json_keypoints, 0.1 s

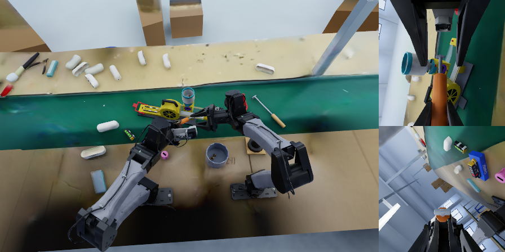R 262 14 207, 11 96 -27, -62 -14 -77, 38. L 246 77 209, 74 -48 -47, -60 -15 -79, 17. Camera -193 49 982, 48 -1 -88, -6 -100 -2
{"right": {"points": [248.3, -101.1, 239.3, 279.6, 17.9, 229.1, 243.4, 9.5, 184.7]}, "left": {"points": [157.1, 134.9, 265.9, 234.7, 74.6, 194.6, 257.0, 80.2, 223.8]}}

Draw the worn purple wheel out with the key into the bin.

{"right": {"points": [248.3, -101.1, 239.3, 279.6, 17.9, 229.2, 243.4, 9.5, 184.6]}, "left": {"points": [146.9, 154.9, 268.6, 226.7, 98.4, 198.3, 239.8, 102.4, 212.8]}}
